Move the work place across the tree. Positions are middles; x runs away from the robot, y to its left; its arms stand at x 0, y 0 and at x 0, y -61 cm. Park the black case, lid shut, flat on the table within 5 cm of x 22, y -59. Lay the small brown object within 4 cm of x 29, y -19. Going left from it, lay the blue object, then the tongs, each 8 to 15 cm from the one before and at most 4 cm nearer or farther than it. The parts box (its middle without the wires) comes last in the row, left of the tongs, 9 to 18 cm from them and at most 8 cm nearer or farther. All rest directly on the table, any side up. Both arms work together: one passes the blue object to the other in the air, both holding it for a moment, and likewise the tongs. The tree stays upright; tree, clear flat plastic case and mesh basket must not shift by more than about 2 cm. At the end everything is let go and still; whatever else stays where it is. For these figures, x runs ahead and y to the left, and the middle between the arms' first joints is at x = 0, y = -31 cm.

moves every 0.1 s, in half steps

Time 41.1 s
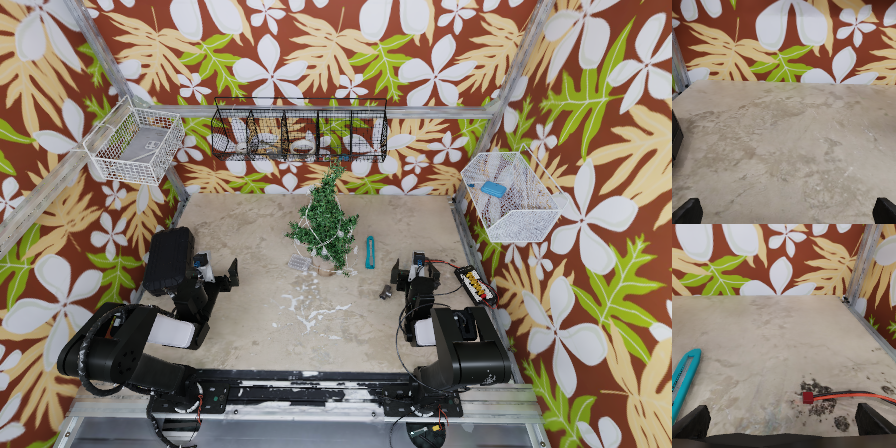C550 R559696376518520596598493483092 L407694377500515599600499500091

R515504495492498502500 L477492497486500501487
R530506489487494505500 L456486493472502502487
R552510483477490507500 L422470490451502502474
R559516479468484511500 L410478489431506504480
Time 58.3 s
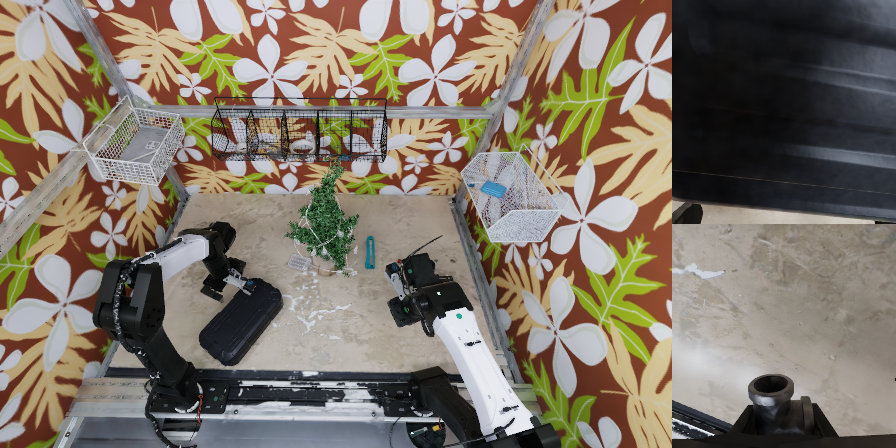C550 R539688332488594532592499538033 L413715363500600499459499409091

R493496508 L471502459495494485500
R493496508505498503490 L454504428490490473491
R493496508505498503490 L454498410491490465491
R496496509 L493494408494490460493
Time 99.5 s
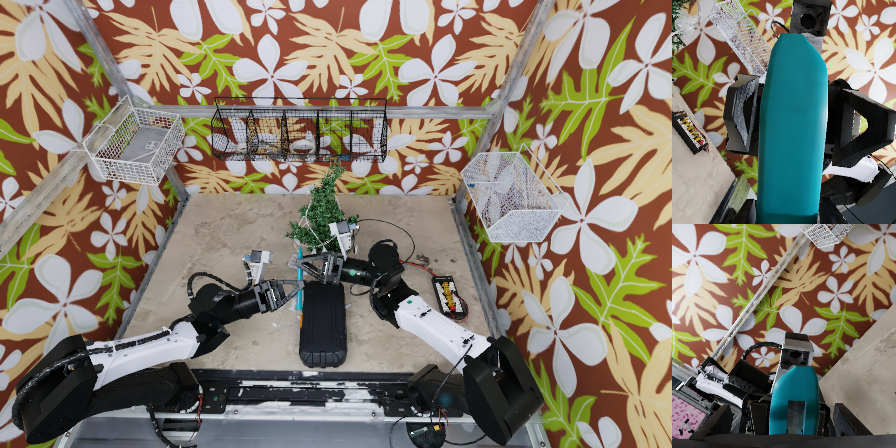C550 R476642342402490517503577563064 L480652332595481526497415448032

R502494498 L503490503
L503490503
R498506502 L504490501
R498506502 L504490501
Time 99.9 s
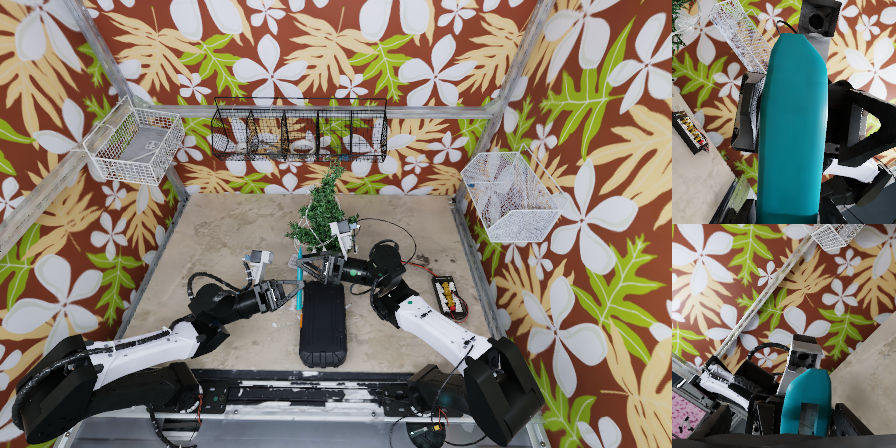C550 R476641342402488516502576565064 L480652332595481526497415448032

R531512500 L474498495
R562516495 L443506490502500502490
R595526496497512484500 L415522496503496522490
R608536499496520472500 L408536501502494540490
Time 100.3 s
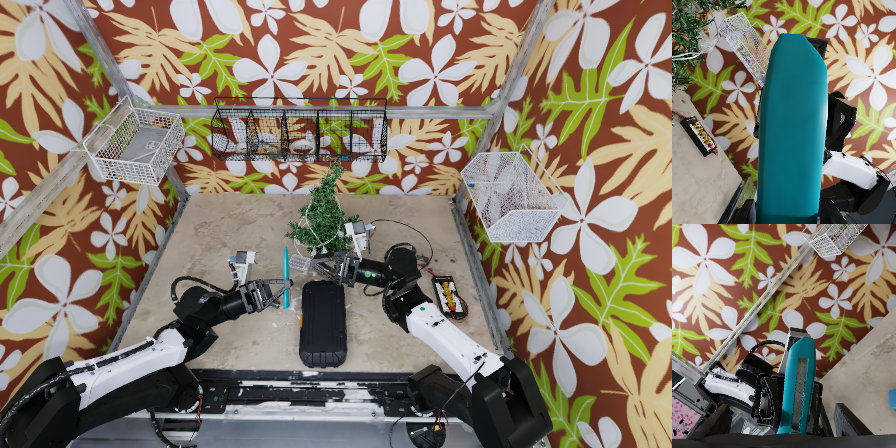C550 R486639341403489521505574567064 L470651334593482532502416445032

R603548505493530457500 L417554514501492563490
R593570515486536446500 L428578519494492579490
R587584524481542439500 L433588522492492586490
R590590528478546435500 L428600519488492588490
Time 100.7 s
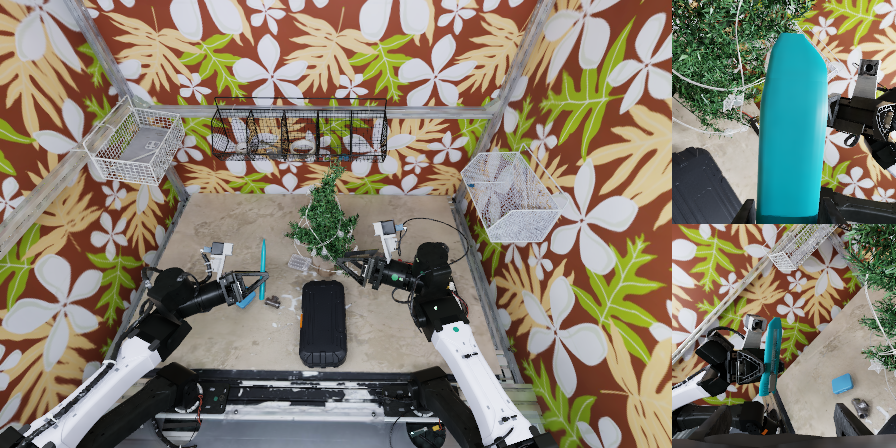C550 R502639342409506540533567566064 L456655341589509544535425445032

R598596526478552433500 L423604514488494588490
R603594523480554433500 L419596511490492588490
R609592520480554433500 L415588512494492585490
R612588517482552434500 L409582513496490585490
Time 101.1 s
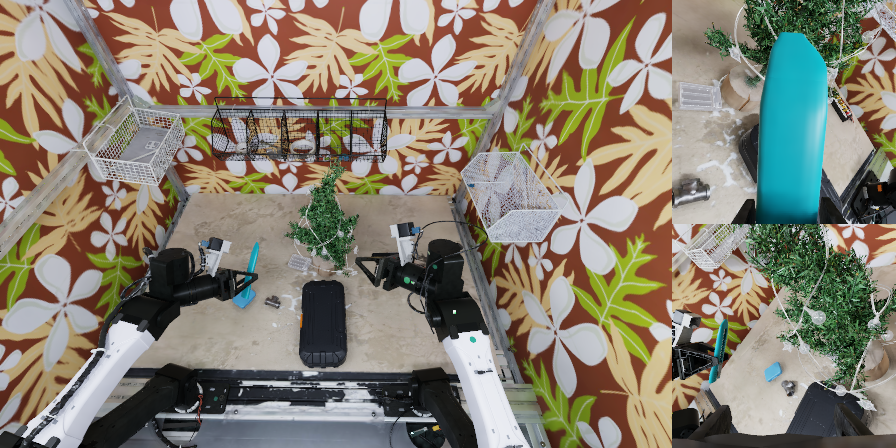C550 R516647347429531563567555549064 L444667347574546550567443453032

R616586516482550436500 L403578515495488583490
R619584511482548436500 L399570517495486583490
R622582509483544440500 L394568519492482577490
R624580506484540442500 L386568520489478574490
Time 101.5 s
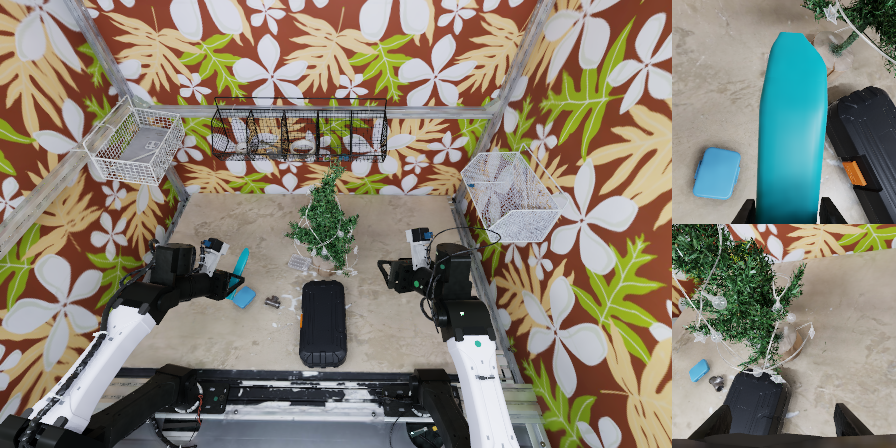C550 R533656350457550575590535528064 L429679351546571553588472461032

R627586502482534446507 L377574518479472564490
R626594496481528451507 L372576515473468557490
R628614487475520458509 L367582508463462545490
R625626482472512465506 L364588503457458536490
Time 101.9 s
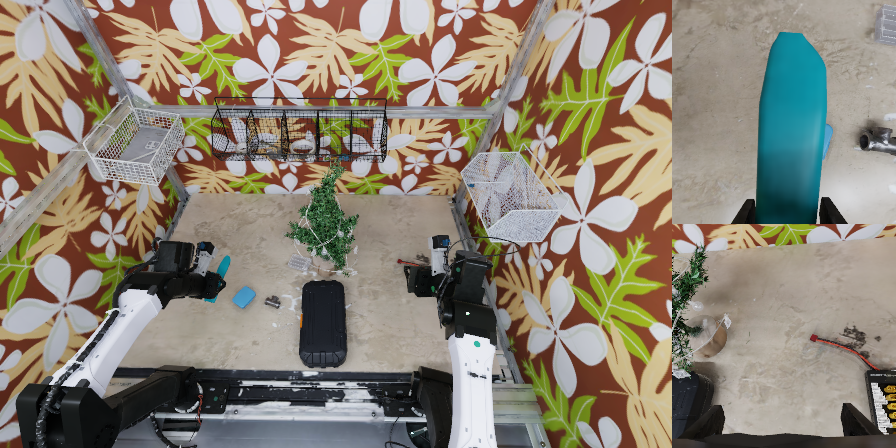C550 R554667350486560579599514508075 L410693354515587546598492482032

R620632478469504472509 L391598497462466524490
R612636478469494478507 L425602493473476516490
R597628483474488483507 L464590493486490509490
R583618488483486487500 L483578496495496505490
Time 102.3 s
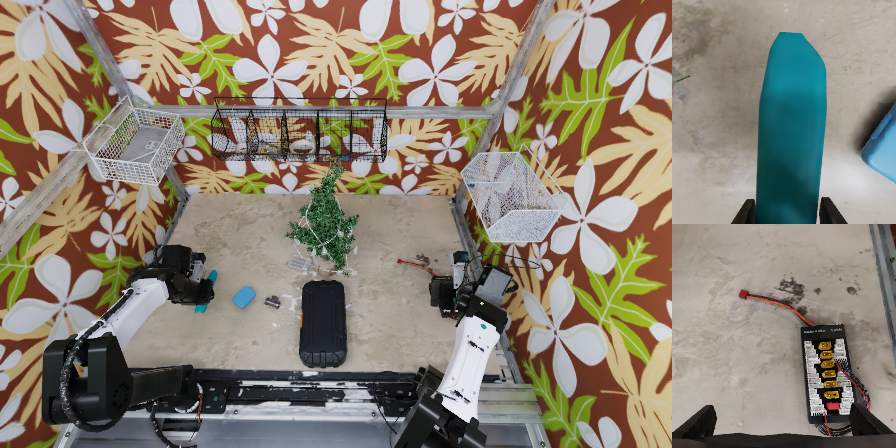C550 R575687347498574568600504499084 L398709353502595532600499497032

R564608493492484491500 L491542506
R554598497499484494500 L494516509
R539582502501486496500 L496500509
R529568502503488497500
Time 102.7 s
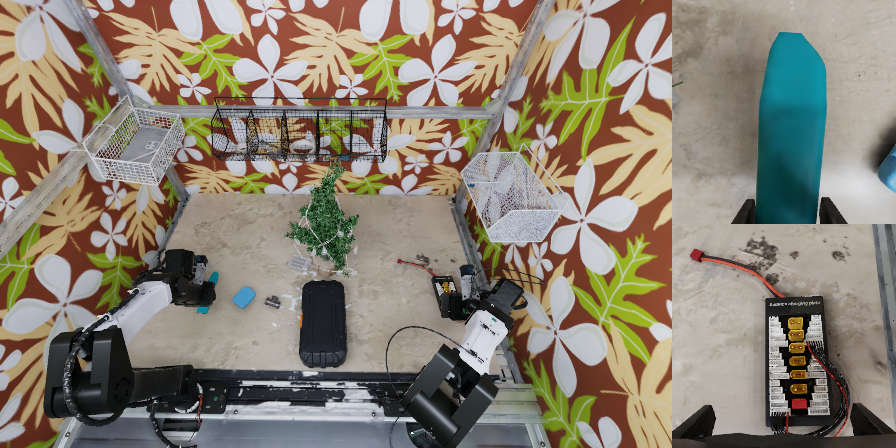C550 R585702346498576565600501501085 L398712354501594535600500497032

R513540501504490499500 L497504495
R502524500502492502500 L498504490
R493516497501492504500 L498506490
R489518494498494509500 L498506490494500499490
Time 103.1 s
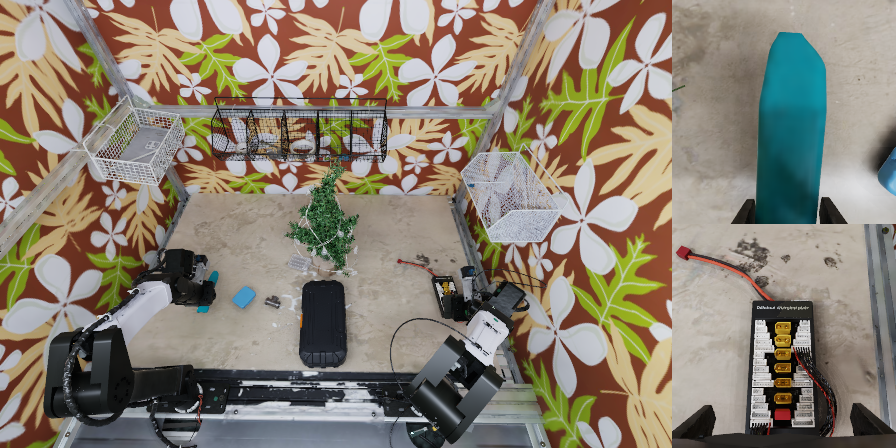C550 R587704348500574567600496504085 L398712355501593536600500497032

R486522491496496511500 L497506488494500499490
R485522489494496511500 L497506488494500499490
R485522489494498511500 L497506488494500499490
R485522487494498511500 L497506488494500499490
R485522487494498511500 L497506488494500499490
R485522487494498511500 L500506490494500499490
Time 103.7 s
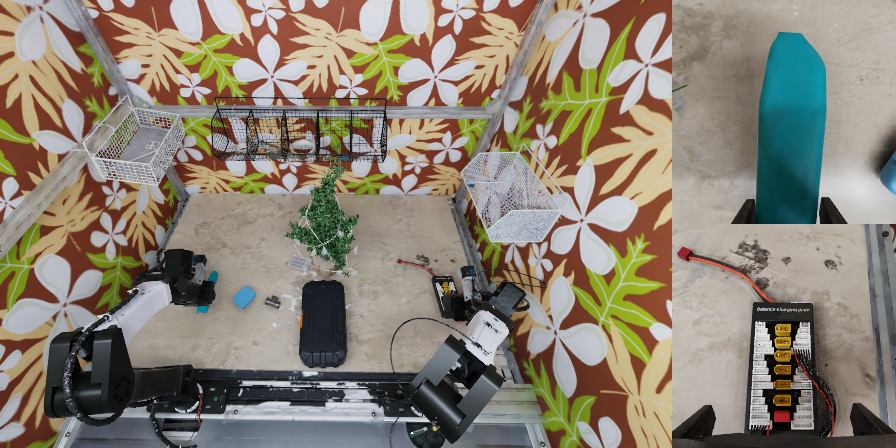C550 R587704348500574568600496505085 L397712355501593535600500498032

R485522487494498511500 L502504489494502499490
R485522487494498511500 L500504492
R485522489494498511500 L501502494
R488518490494498509500 L501500496
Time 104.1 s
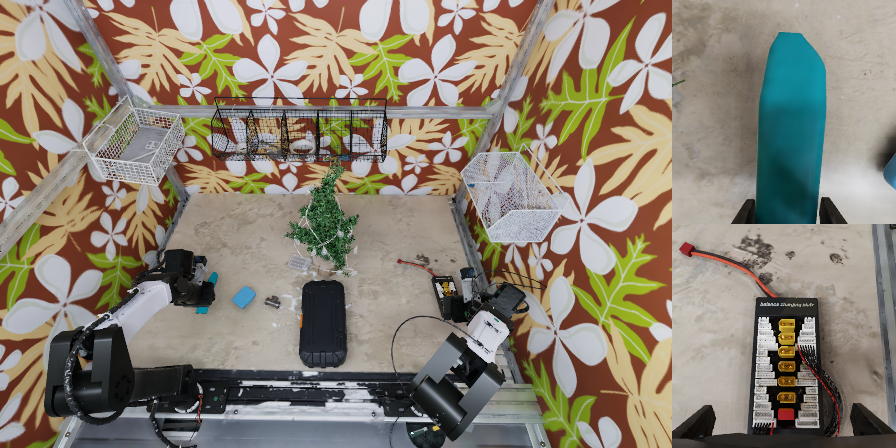C550 R587705347498574567600499505085 L397713354501594534600500497032

R490510492495498507500 L503500495
R492506493 L503500495
R495504495 L503500495
R495504495 L501500496
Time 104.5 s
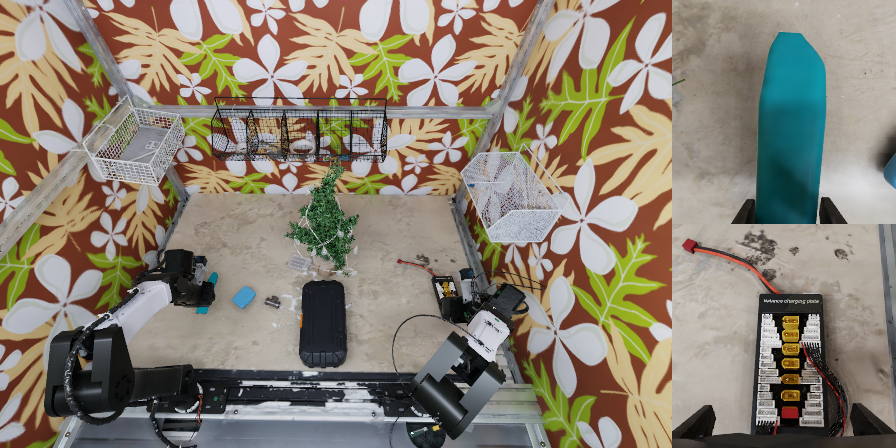C550 R586706347496575566600500506085 L397713354501594534600500497032

R495504497 L501500496
R495504497
R495504497
R495504497
R495504497
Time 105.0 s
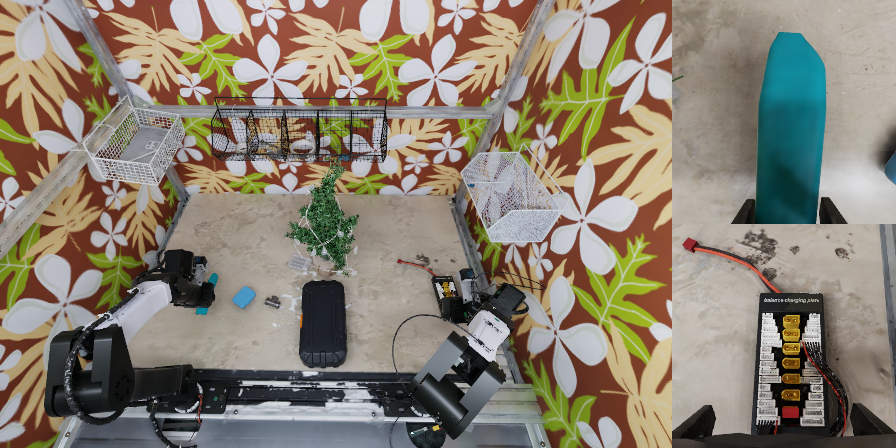C550 R586706347496575566600500506085 L397713353501594533600500497032

R495502497
hold
hold
hold
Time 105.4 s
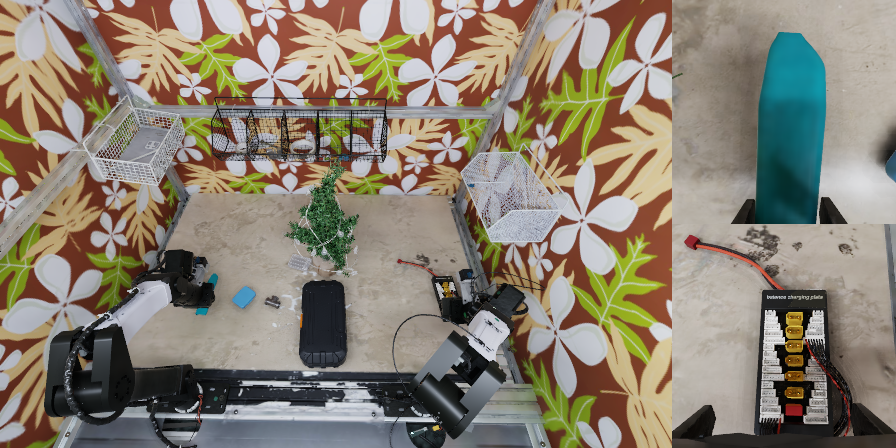C550 R586706346495576565600501506085 L397713353501595533600500497032

L501498504
R503518503502502500500 L501498504
R506538507
R508558509502504498500 L501496504
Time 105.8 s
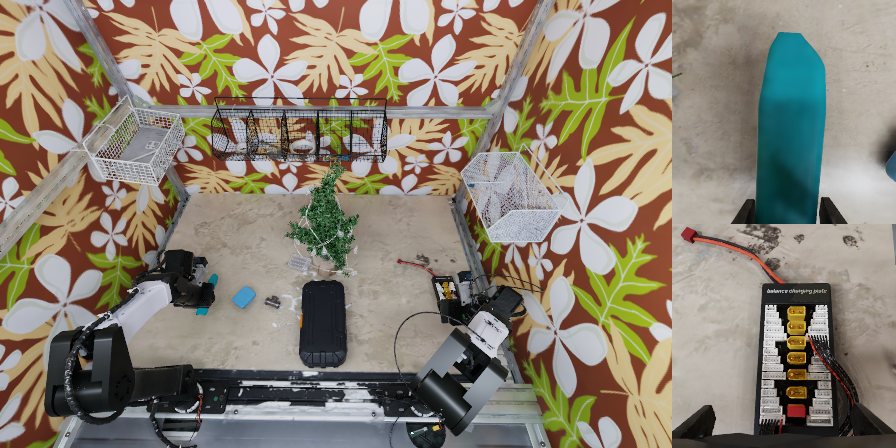C550 R585709346495576565600502506085 L397713353501595533600500497032

R511560514502506498500 L501496504
R516542517505506493500 L501496504
R520528516506506491500 L501496506
R512524508503506493500 L501514506
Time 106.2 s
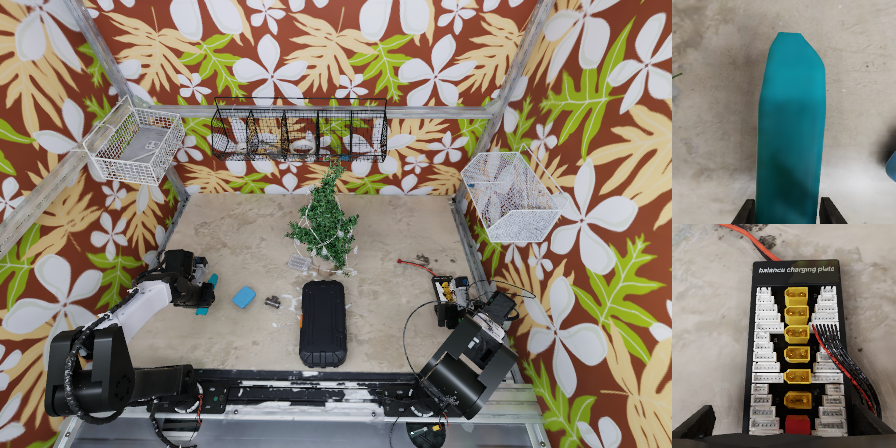C550 R586718347494576565600503505085 L397713353501595532600500497032

R511518506503506493500 L503532503
R511516504501504496500 L501538504
R509516504499504496500 L502540500
R509516502 L503528503
